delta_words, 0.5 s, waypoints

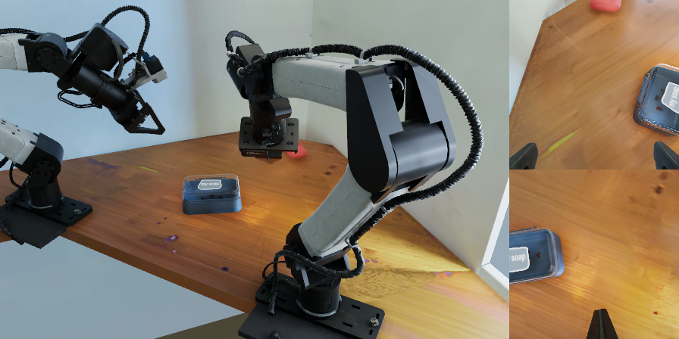R 26 422 768, 5 85 53, 100 0 -9, 0. L -226 408 917, 61 70 37, 47 5 -88, 94. Camera 571, 0 50 86, 100 1 0

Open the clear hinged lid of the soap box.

R left 67 down 59 near 4 tipaway 8 ccw 8 tipright 1 L right 34 down 56 near 65 tipnear 3 cw 19
